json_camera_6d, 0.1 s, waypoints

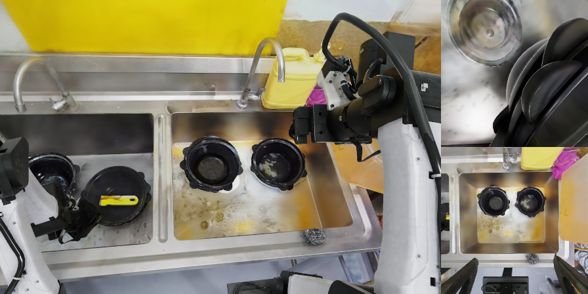R 187 -30 564, -16 9 98, 99 -2 16, 92. L -384 224 902, 21 16 96, 57 -82 2, 11. Camera 1000, 12 -52 -84
{"right": {"position": [0.187, -0.030, 0.564], "rotation": [-0.035, -0.995, 0.090, 0.987, -0.020, 0.161], "gripper": 0.092}, "left": {"position": [-0.384, 0.224, 0.902], "rotation": [-0.798, -0.542, 0.262, 0.566, -0.824, 0.019], "gripper": 0.011}}

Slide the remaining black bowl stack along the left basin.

{"right": {"position": [0.145, -0.022, 0.577], "rotation": [-0.150, -0.984, 0.092, 0.969, -0.128, 0.211], "gripper": 0.086}, "left": {"position": [-0.382, 0.220, 0.902], "rotation": [-0.798, -0.543, 0.261, 0.564, -0.826, 0.008], "gripper": 0.035}}
